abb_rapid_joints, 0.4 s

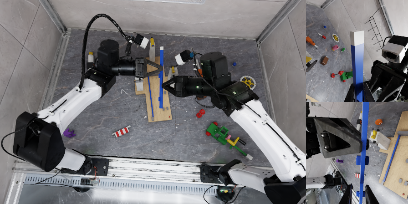R joints 31 82 74 -34 -34 28, 293 -23 269, 24 80 -55, 42 -60 -68, 21. L joints -22 94 66 10 59 -45, 355 11 278, 13 -98 -14, -46 -19 87, 12. Camera 23 20 829, 34 1 -94, 6 -100 1
T_ROB_R: MoveAbsJ [30.8,82.1,74.3,-33.9,-34.0,28.0], vmax, fine, tool0;
T_ROB_R: g_MoveTo 20.7;
T_ROB_L: MoveAbsJ [-21.5,94.0,66.0,9.7,59.4,-45.1], vmax, fine, tool0;
T_ROB_L: g_MoveTo 11.5;

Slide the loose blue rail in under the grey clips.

T_ROB_R: MoveAbsJ [32.0,83.6,72.6,-29.9,-31.5,30.1], vmax, fine, tool0;
T_ROB_R: g_MoveTo 20.2;
T_ROB_L: MoveAbsJ [-21.5,94.0,65.8,9.7,59.4,-45.1], vmax, fine, tool0;
T_ROB_L: g_MoveTo 0.0;
